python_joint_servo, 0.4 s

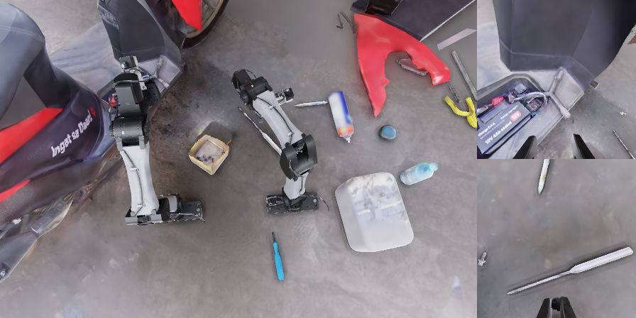R joints 25 102 97 -84 27 101, 325 -155 189, 19 -40 -90, -96 -27 -8, 9. L joints 0 77 111 -68 0 -8, 336 236 426, 82 1 -57, 9 -99 12, 32. Camera -164 -5 1298, 27 -2 -96, -8 -100 0
right.servo_j([0.441, 1.774, 1.689, -1.473, 0.469, 1.762])
right.gripper.move(0.009)
left.servo_j([0.007, 1.339, 1.934, -1.180, 0.007, -0.148])
left.gripper.move(0.032)

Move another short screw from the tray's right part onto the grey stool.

right.servo_j([0.251, 1.635, 1.605, -1.407, 0.430, 1.651])
right.gripper.move(0.007)
